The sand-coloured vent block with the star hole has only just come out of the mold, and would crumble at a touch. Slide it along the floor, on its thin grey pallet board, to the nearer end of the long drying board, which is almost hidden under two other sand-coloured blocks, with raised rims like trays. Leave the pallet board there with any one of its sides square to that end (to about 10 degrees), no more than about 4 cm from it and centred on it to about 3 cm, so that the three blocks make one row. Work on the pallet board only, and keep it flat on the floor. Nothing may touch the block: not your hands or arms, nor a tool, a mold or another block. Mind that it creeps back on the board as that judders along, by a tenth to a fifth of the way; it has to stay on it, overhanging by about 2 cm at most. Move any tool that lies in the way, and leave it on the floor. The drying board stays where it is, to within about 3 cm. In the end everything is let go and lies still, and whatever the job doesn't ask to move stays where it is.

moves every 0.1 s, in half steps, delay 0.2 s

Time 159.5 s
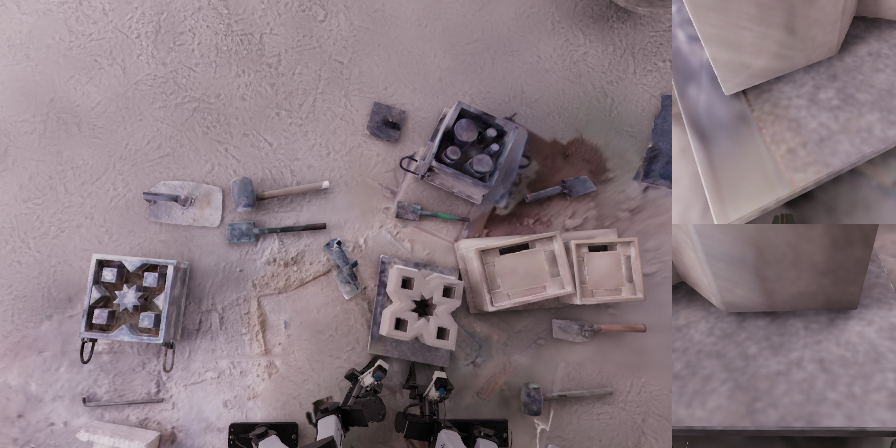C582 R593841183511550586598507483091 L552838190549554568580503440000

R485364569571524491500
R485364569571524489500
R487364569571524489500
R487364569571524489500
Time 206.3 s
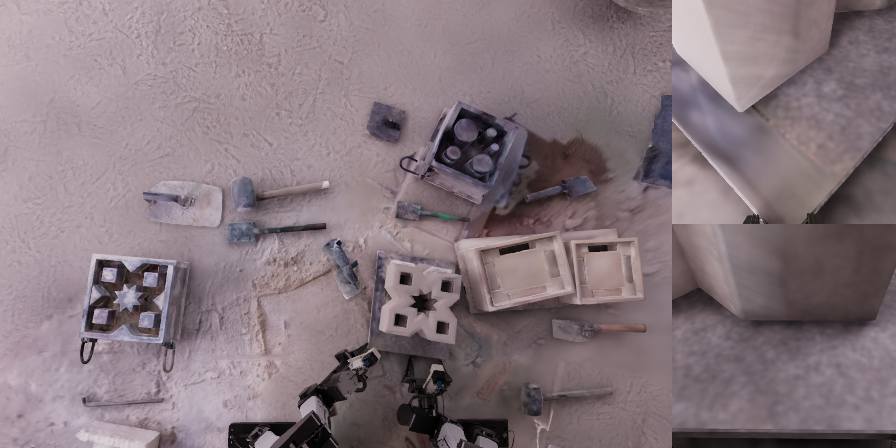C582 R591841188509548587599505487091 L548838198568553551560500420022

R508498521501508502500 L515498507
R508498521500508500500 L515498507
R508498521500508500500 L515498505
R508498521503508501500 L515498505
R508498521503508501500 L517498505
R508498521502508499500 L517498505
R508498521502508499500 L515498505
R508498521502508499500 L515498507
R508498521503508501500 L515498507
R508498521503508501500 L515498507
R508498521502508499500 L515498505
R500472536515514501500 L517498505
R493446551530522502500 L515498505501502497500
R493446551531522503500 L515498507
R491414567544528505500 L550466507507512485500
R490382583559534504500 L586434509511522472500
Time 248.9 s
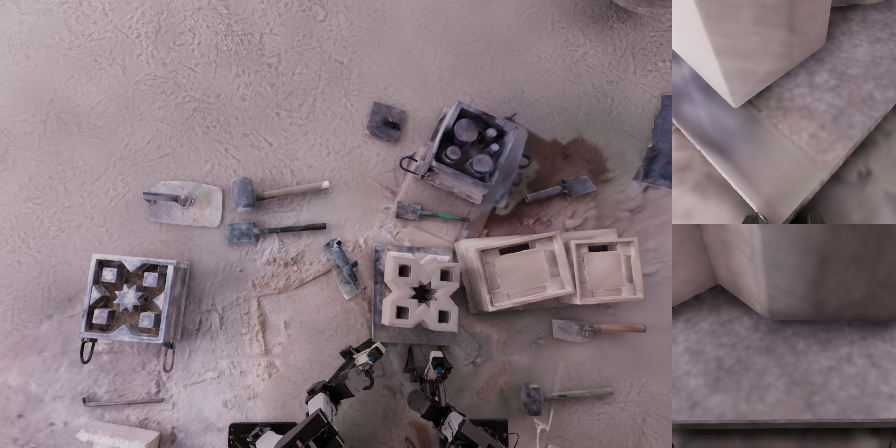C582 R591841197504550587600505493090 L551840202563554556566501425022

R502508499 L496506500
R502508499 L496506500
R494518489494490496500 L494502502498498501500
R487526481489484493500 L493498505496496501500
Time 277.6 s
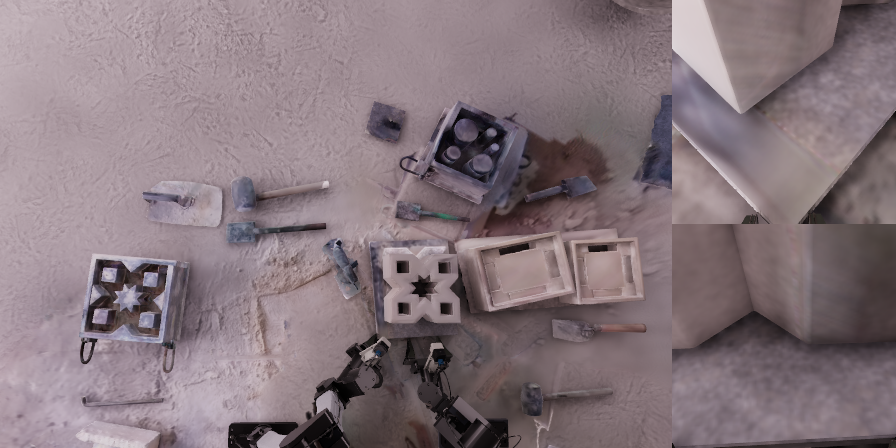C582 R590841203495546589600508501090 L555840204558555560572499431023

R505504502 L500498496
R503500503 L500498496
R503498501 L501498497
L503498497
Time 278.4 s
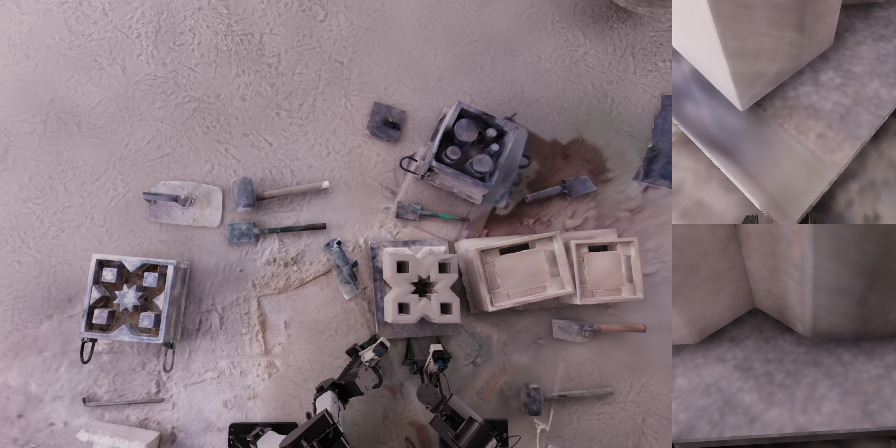C582 R590841203495544590600509501090 L555840204558555560572499431023

R518520491488488490500 L504488500504494500500
R509516497490492491500 L507488502
R506516504493496492500 L508490505
R504514511492500496500 L509490507
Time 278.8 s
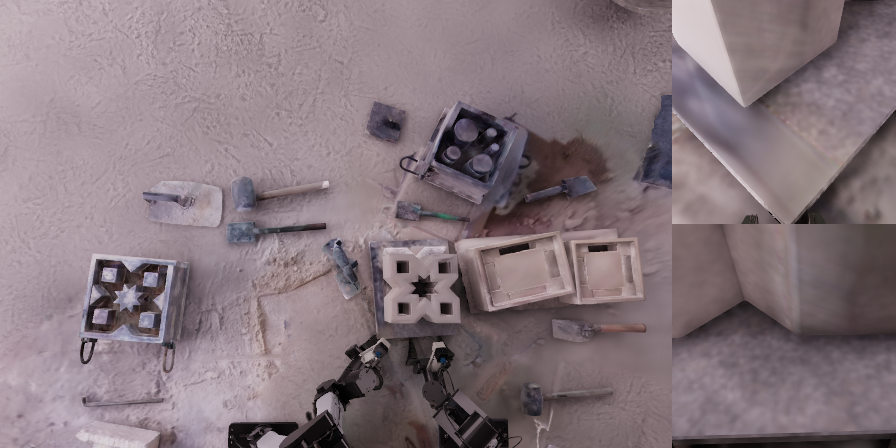C582 R592842203492547588600509504090 L554840204556556561573501432023

R505516513491502499500 L512492509
R504512516494502500500 L512492509
R503512520494504502500 L514494514
R503512525495504504500 L515498518
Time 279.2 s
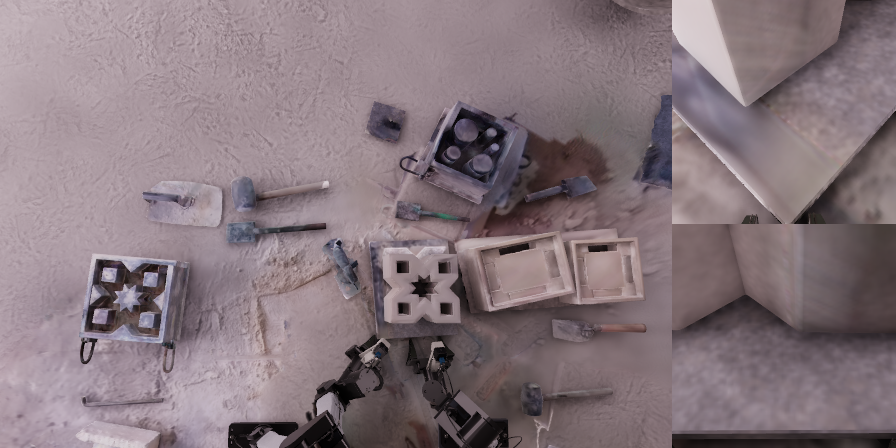C582 R592842203492548587600506505090 L554840204556556561573501432023

R500512530496504506500 L518500521501498497500
R500512530496504506500 L521502518
R502512529498506505500 L521500518
R502512529498506505500 L519500517
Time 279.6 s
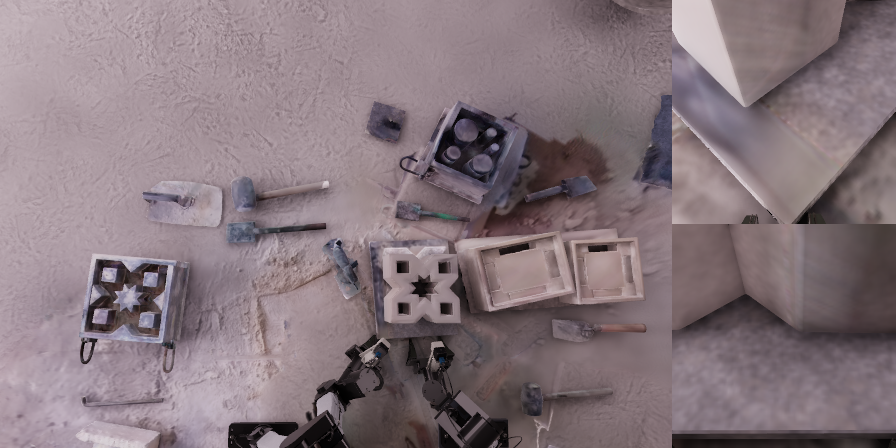C582 R592842203493549587600506505090 L555840204556556562574501432023

R502514529495506504500 L518500515
R502514529495506504500 L516500515
R502512529498506505500 L516500513
R503510531498506505500 L516500513
R502512529495506504500 L516500513
R502514529495506504500 L516500513
R502510529498506505500 L516500513
R502510529498506505500 L516500513
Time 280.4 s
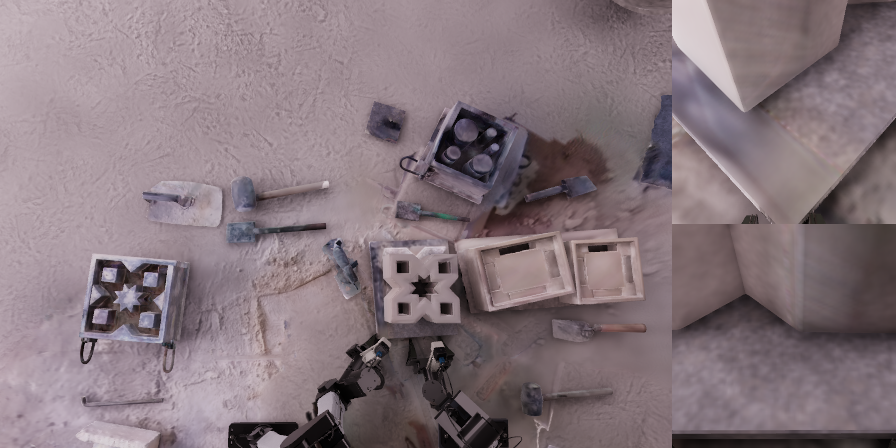C582 R592842203493549587600506505090 L555840204556556562574501432023

R502514529496506506500 L516500513
R502514529495506504500 L516500513
R498496554505510509500 L516502513
R496476580516516515500 L516506513499502498500
R493464596524520519500 L515508512
R487430622538522522500 L548472521503508486500
R484394649553524523500 L582436527509514473500
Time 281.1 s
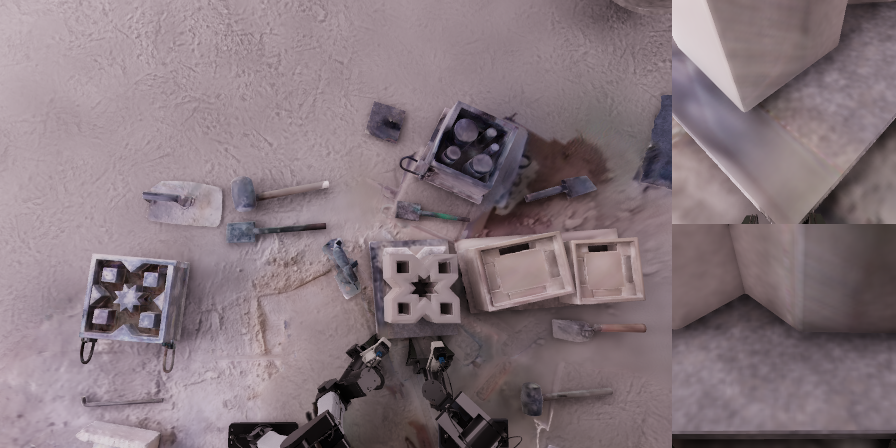C582 R592842203493549587600506505090 L555840204556556562574501432023

R486398646551524522500 L581438528509514473500
R487402643548524521500 L578438527509512473500
R500500500500500500500 L500500500500500500500
R500500500500500500500
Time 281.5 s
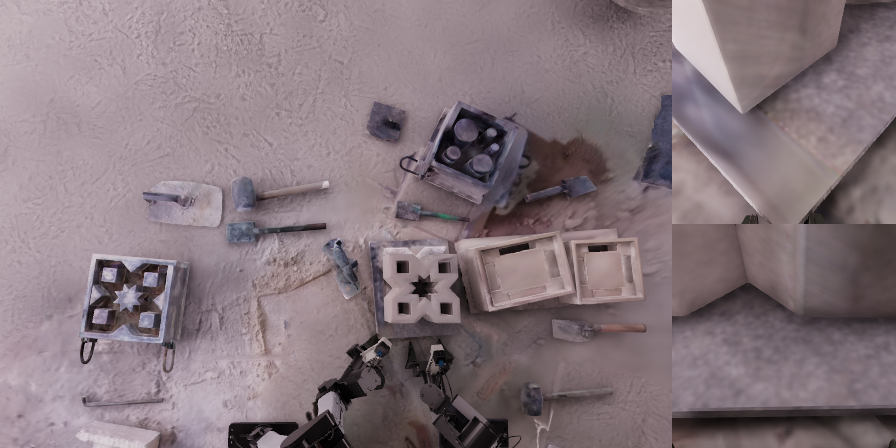C582 R591842203494548588600507503090 L555840205556556562574501432023

R501500508505504502500 L495504498
R502504506 L495504498
R502508499 L495506498
R502508499 L497506497
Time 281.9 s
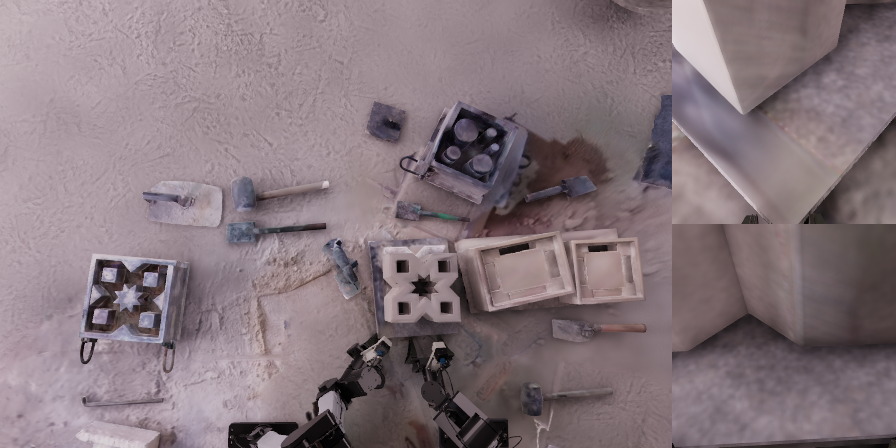C582 R591840205494544590600510502090 L555840205556555562574501432023

R502506499 L497506497
R502506499 L497506499
R507518489488492491500 L499502496
R513528483483486487500 L498498494500498500500
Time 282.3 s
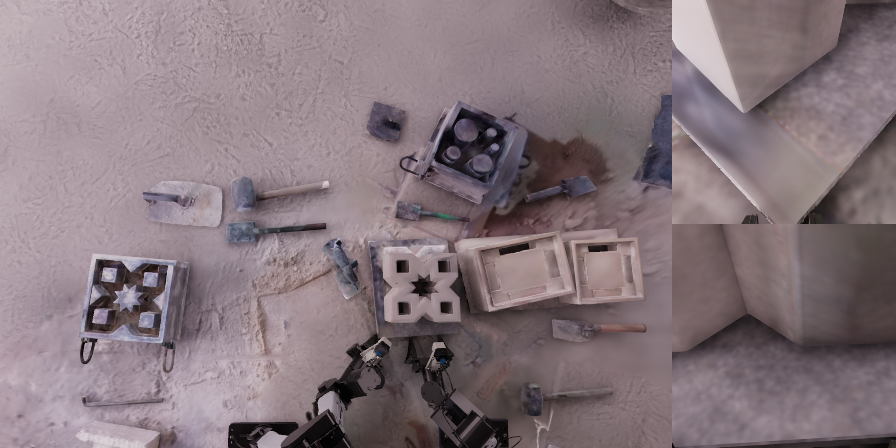C582 R591840205494544590600510501090 L555840205556555562574501432023

R510528481483484487500 L498498494
R507524489485486488500 L498498494
R504520494488490490500 L499498496
R503518503488492491500 L499498498
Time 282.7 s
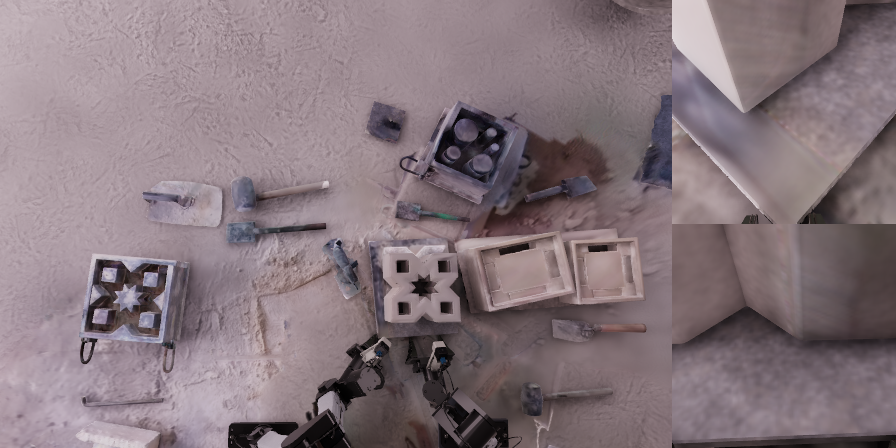C582 R592841204492546588600509504090 L555840205556555562574501432023

R503516509490496497500 L501500502
R505516513492500501500 L501502504
R505516513492502501500
R504516518492502503500 L503504508
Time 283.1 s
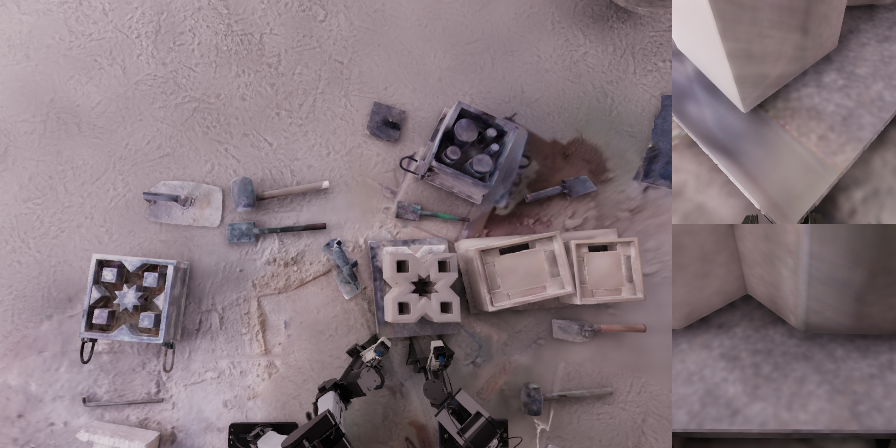C582 R592842204492549587600505507090 L555840205556555562574500433023

R503516525493504505500 L507508512
R501516527495504504500 L509512514
R502516529496504506500 L509510514
R501516527496504506500 L509510512
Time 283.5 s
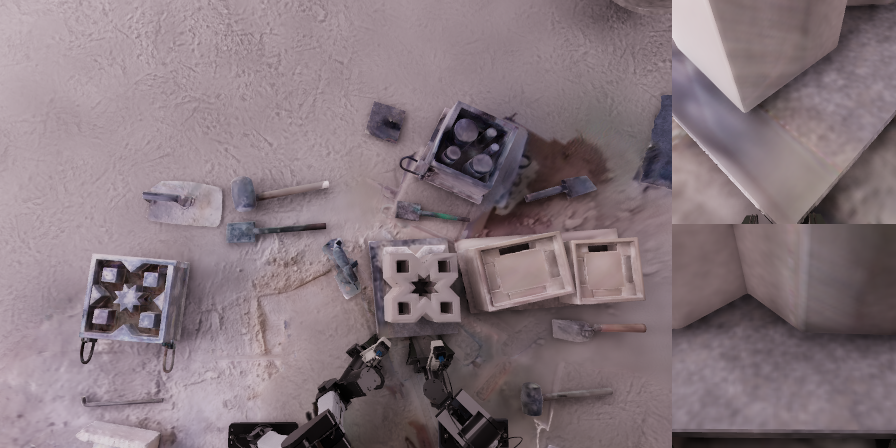C582 R592842204492549587600505507090 L555840205556555562574500433023

R501516527495504504500 L509510512
R503518526493504505500 L509510512
R501516527495504504500 L509510512
R501516527496504506500 L509510512
R501516527496504506500 L509510512
R501516527495504504500 L509510512
R503518526493504505500 L509510512
R501516527495504504500 L509510512
R501516527496504506500 L509510512
R501516527496504506500 L509510512
R501516527495504504500 L509510512
R503518526495504504500 L509510512
R501516527495504504500 L509510512
R493498551503506509500 L509512514
R483480575514508514500 L509514514497500499500
R474464597521510518500 L509518514
R476468596521510518500 L507518514
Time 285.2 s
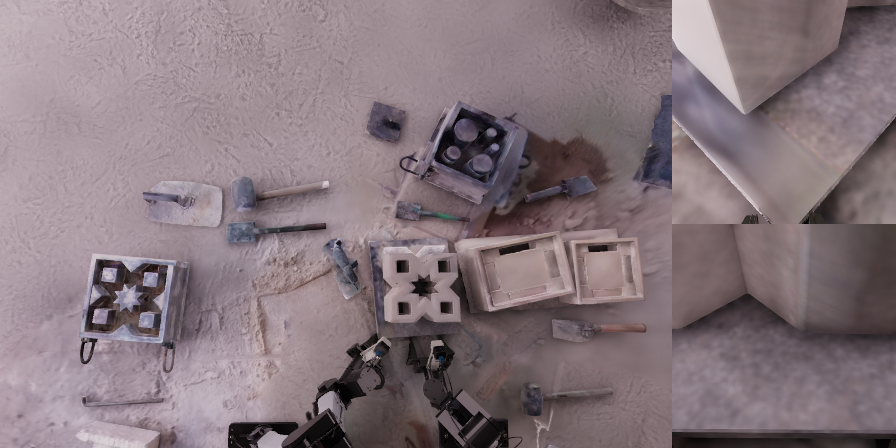C582 R592842204492549587600505507090 L555840205556554562574500433023

R463430625538508522500 L539480524503506486500
R462430623538506522500 L539480524503506486500
R450394648550506526500 L569444536510510475500
R500500500500500500500 L500500500500500500500
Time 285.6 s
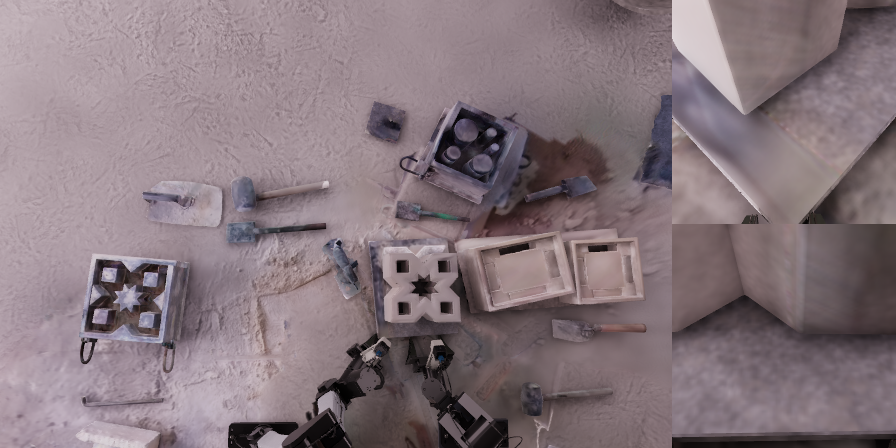C582 R592842203494550587600505504090 L555840205557554562574500433023

R500500500500500500500 L500500500
R491488529510502509500 L495506498
R494494517507500506500 L495506498
R498506501 L497506497
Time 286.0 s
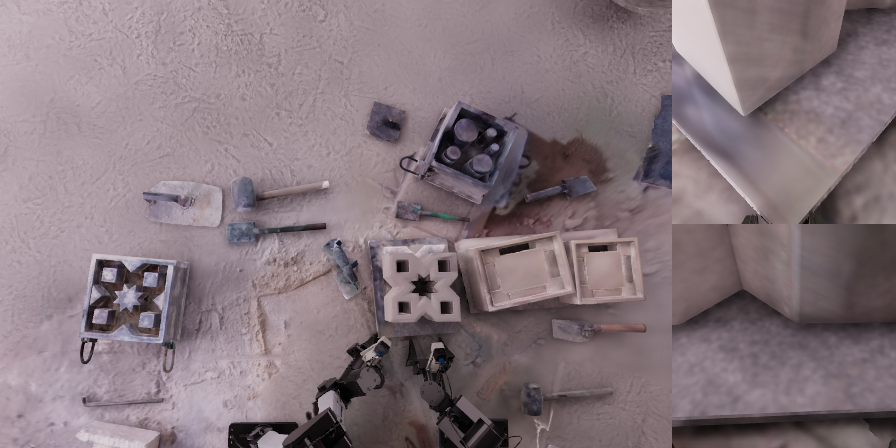C582 R592841204495547588600506502090 L556840205557554562574500433023

R498506501 L498506501
R498504501 L498506501
R498504501 L498506501
R498504501 L498506501
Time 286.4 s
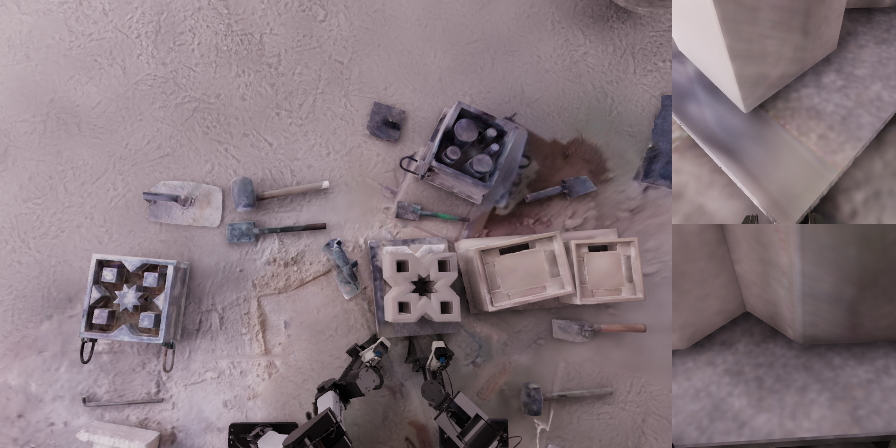C582 R592840205495545589600509502090 L555840205557553563574500433023

R503516490491488493500 L501502497499498503500
R508526482486482490500 L503500497
R508528480485480488500 L503498497500498504500
R504524488488484490500 L504496499
R500516496491488493500
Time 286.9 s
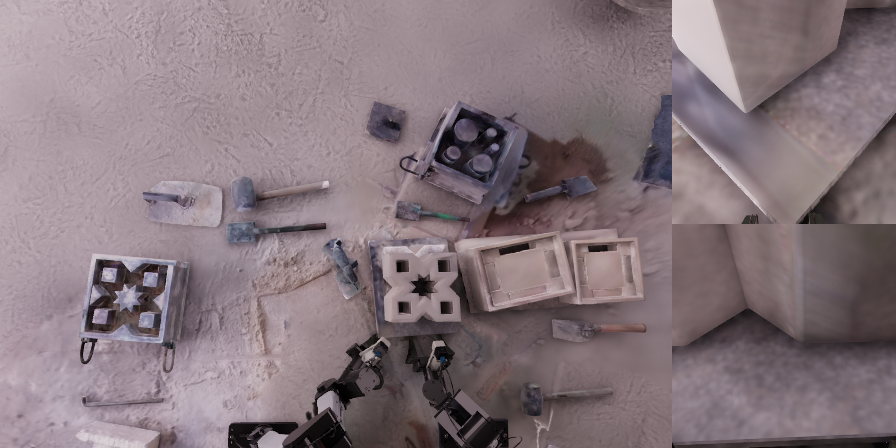C582 R592841205493547588600508504090 L555840205557553563574500433023

R499516503490494497500 L503498503
R501516508492498501500 L504500505
R501516515492500503500 L505500507
R501516515492500503500 L507500506
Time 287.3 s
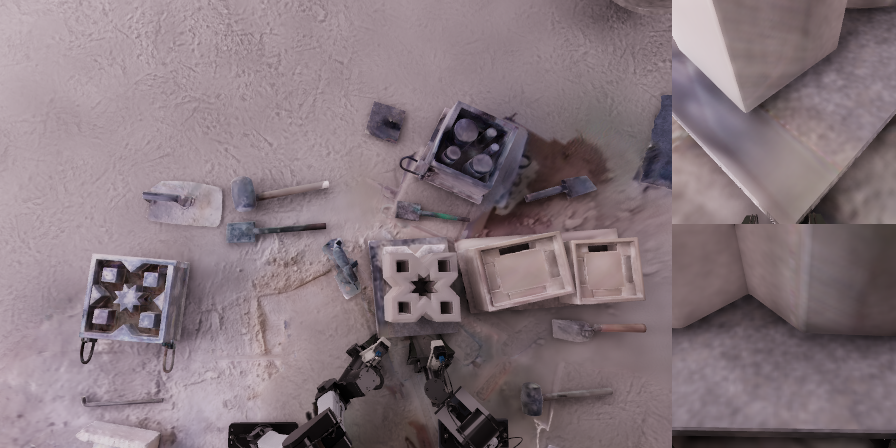C582 R592842204491548587600504508090 L555840205557554563574500433023

R501516519492500503500 L508504510498498501500
R498514524493500505500 L511506513
R498514529494502507500 L514510516
R498514529496502506500 L514510514
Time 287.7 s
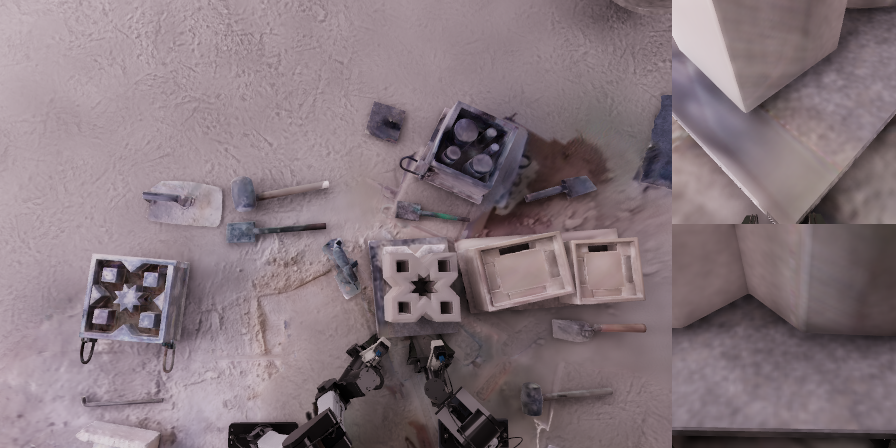C582 R592842204491549587600504508090 L555840205557554563574500433023

R498514529496502506500 L512510515
R498514529496502506500 L512510515
R498514529496502506500 L512510515
R498514529496502506500 L512510515
R498514529496502506500 L512510515
R498516529496502506500 L512510515
R498516529496502506500 L512510515
R498516529496502506500 L512510515
R498516529496502506500 L512510515
R498516529496502506500 L512510515
R498516529496502506500 L512510515
R497516527495502504500 L512510515
R491498550503504509500 L512512515
R483478576516508513500 L510514516
R476460598523510517500 L510518516497500499500
R477462600523510517500 L509518514
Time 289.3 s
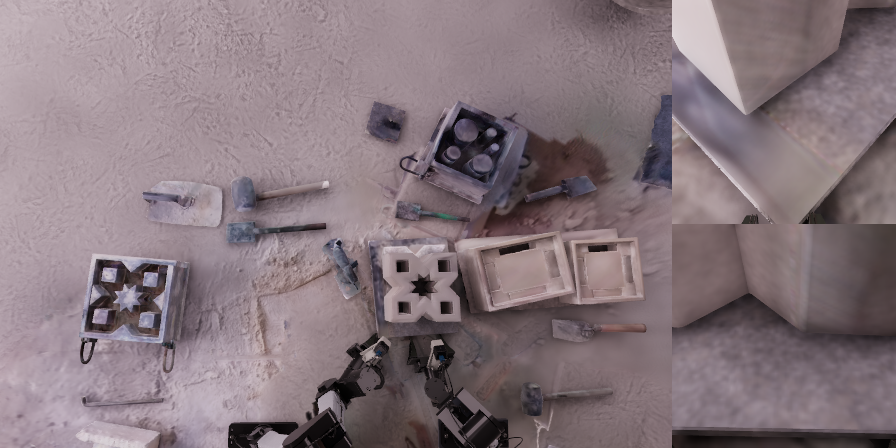C582 R592842204491549587600504508090 L555840205556554563574500433023

R470426626540510522500 L541484523502506489500
R470426626539510520500 L541484523502506489500
R471430624537508518500 L541484523502506489500
R500500500500500500500 L500500500500500500500
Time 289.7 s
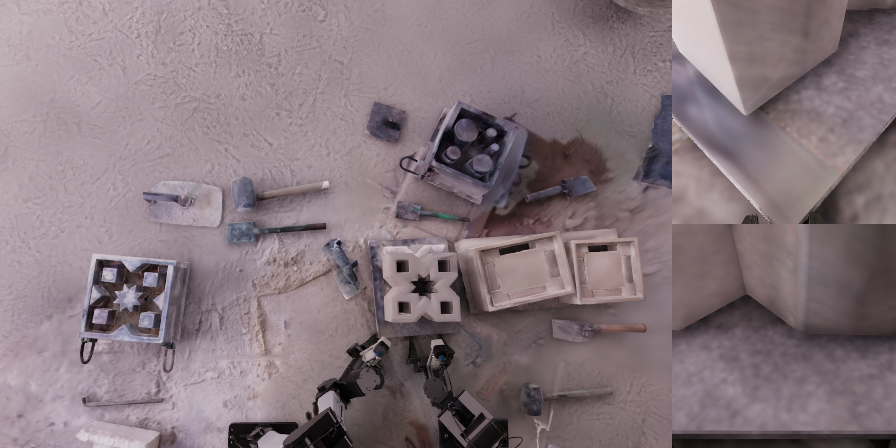C582 R592842205492549587600505506090 L556840205557553563574500433023

L500500500
R501504497 L493508498
L493508498
R502504499 L496508500
L496508500
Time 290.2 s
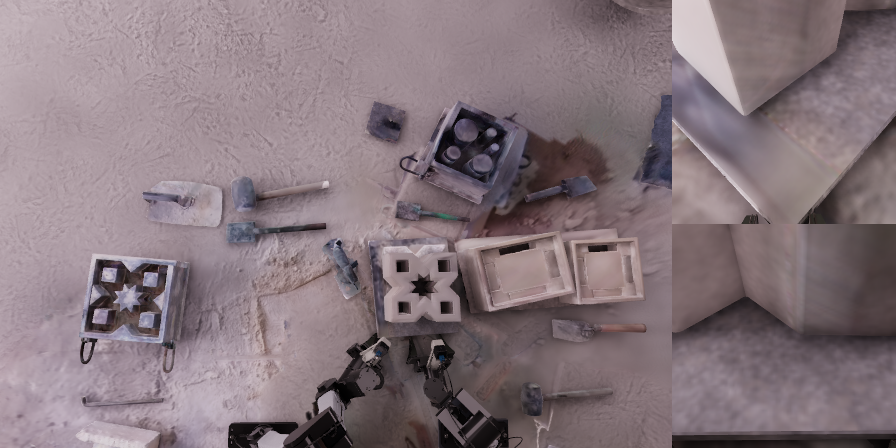C582 R592842205492548587600505506090 L556840205557552563574500433023

L496508500
R497500491500504500500 L488504491498500501538
R493496481500508500500 L481498483498500501538
R491486476500516500500 L473490478499498503519
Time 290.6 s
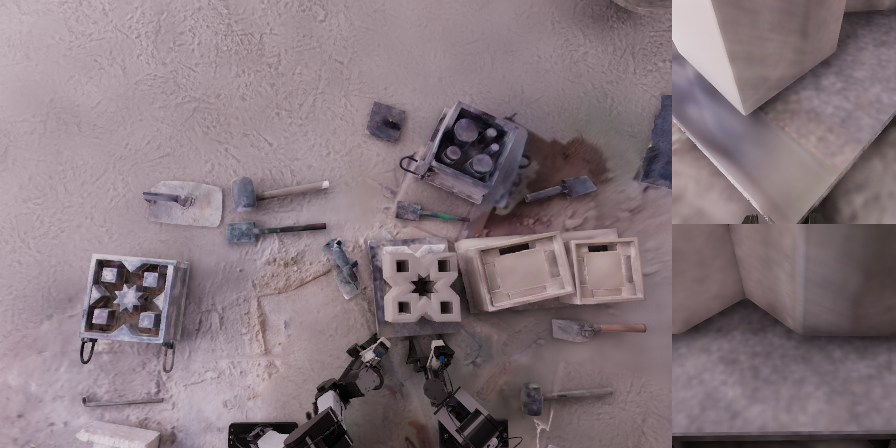C582 R592842205492548588600506506090 L556840205558552563573500432032

R481472473501516504500 L471476479
R476456475505518507500 L469458475
R475446479505522509500 L471446472
R472428487510528516500 L473424474505496496500
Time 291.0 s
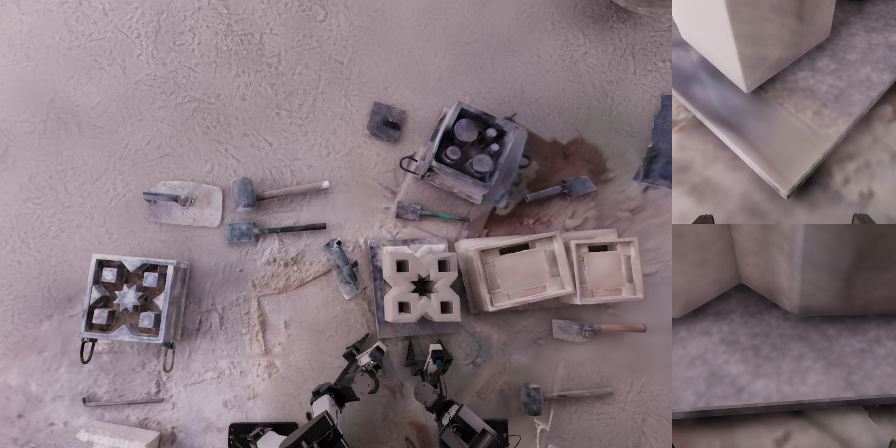C582 R592842201502550586600500498090 L551840201558554561573500432060

R468412495516530522500 L479406472508498493500
R467402502520532525500 L485390478512500487500
R470404500520530525500 L495374487515500482500
R473416501520524525500 L502382495515498482500
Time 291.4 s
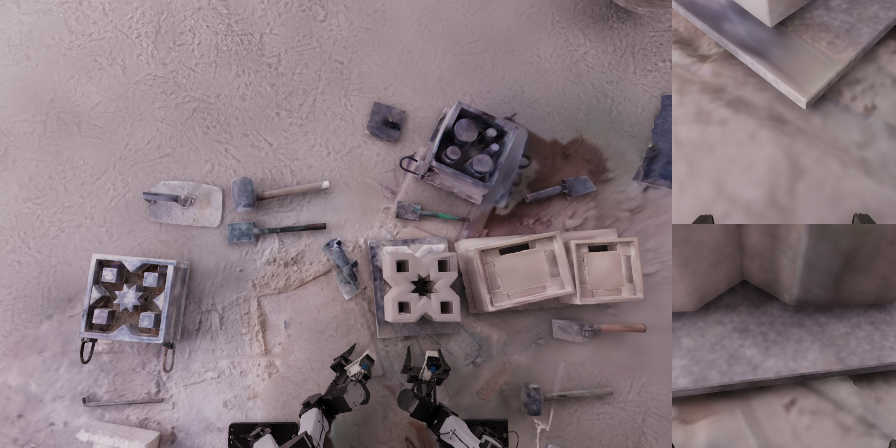C582 R589835196514553584599493488090 L542836194553561559574502432060

R475426503518518525500 L506396498515498482500
R484448504514512520500 L514420503513498483500
R487464505513506517500 L515438507512498485500
R488474502510502511500 L518448508510500488500
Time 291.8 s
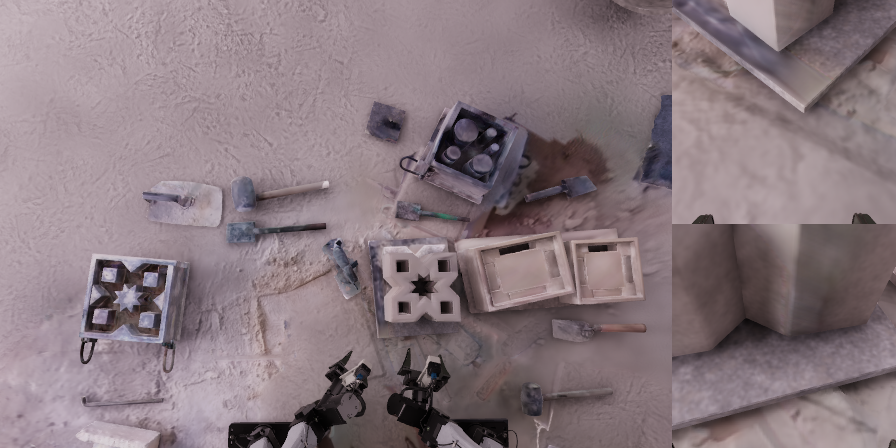C582 R587826195521550584597498477090 L538826191554559560574501433060

R490478502507500508500 L520450508512500487500
R490480502507500508500 L521446509512500485500
R490480502507500506500 L521446509512500485500
R492484501506500504500 L519452510510500488500
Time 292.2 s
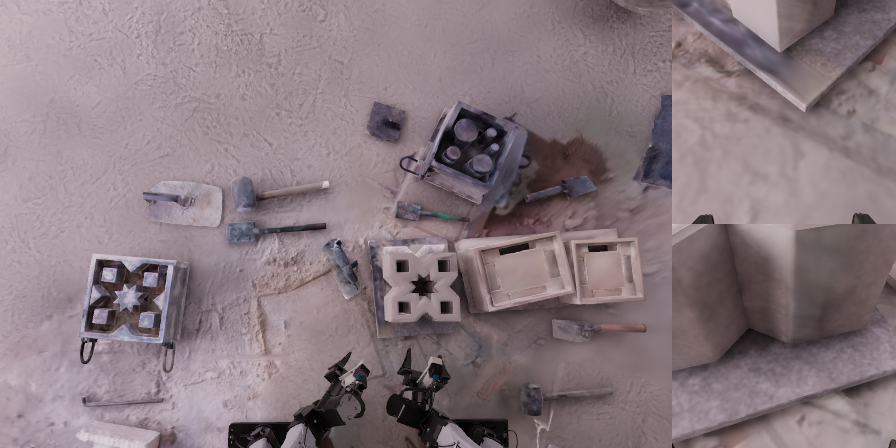C582 R587824196521549585597502475090 L538825191554559560574501433060

R492488503 L516466509507500491500
R496494501 L514476508506500493500
L514480508504500494500
L510484505
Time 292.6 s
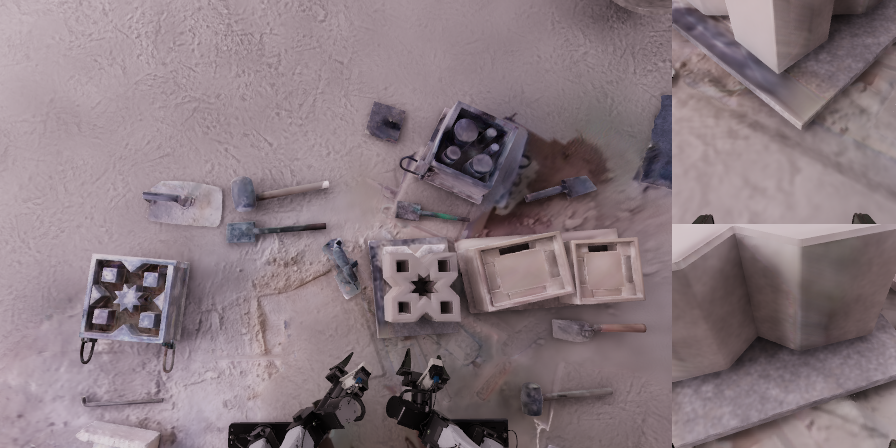C582 R586822196520547586597505475090 L539821191556555562574500433060

L508488504
L504494500
hold
hold
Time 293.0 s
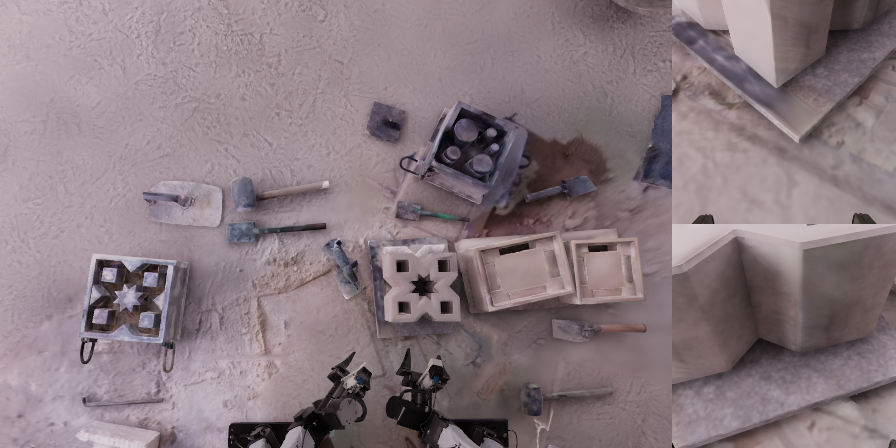C582 R585822196520547586597505475090 L540819192557553563574500433060

hold
hold
hold
hold
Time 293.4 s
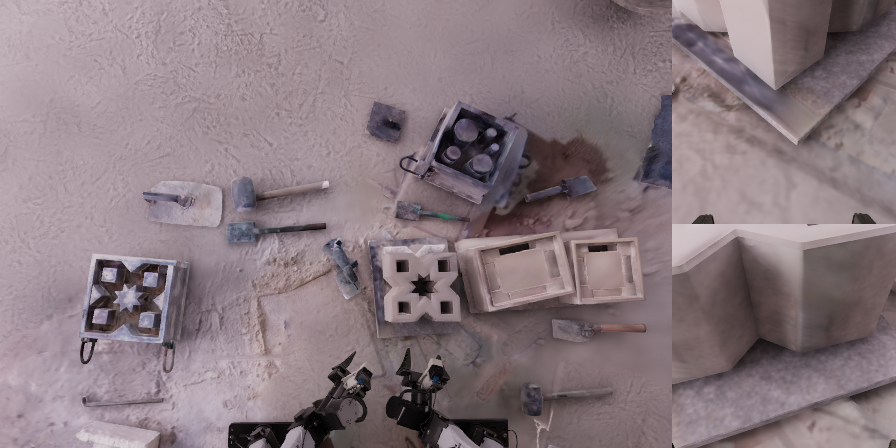C582 R585822196520547586597505475090 L540819192557553563574500433060

hold
hold
hold
hold
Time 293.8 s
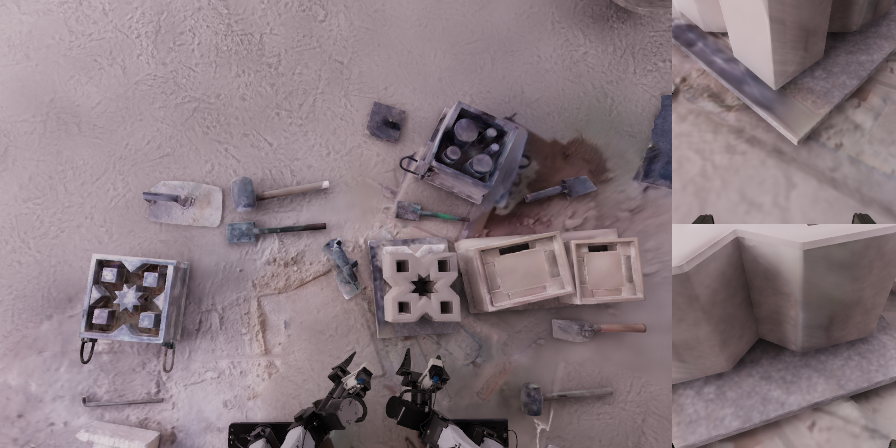C582 R585822196520547586597505475090 L541819192557553563574500433060

hold
hold
hold
hold
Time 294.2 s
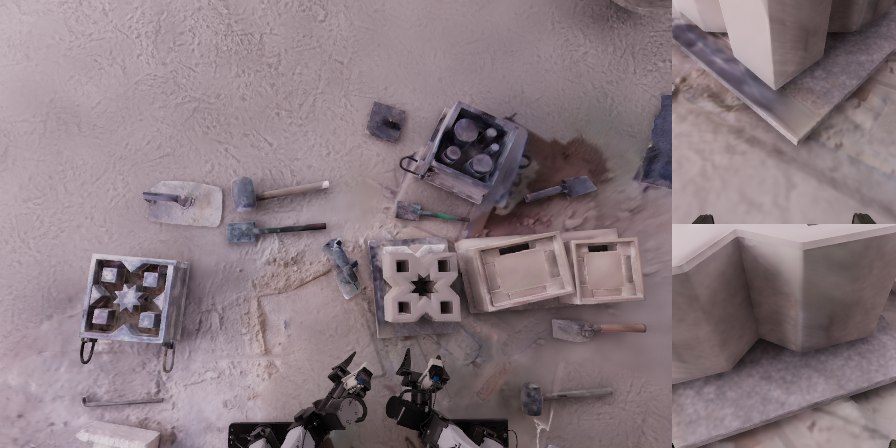C582 R585822196520547586597505475090 L541819192557553563574500433060

done
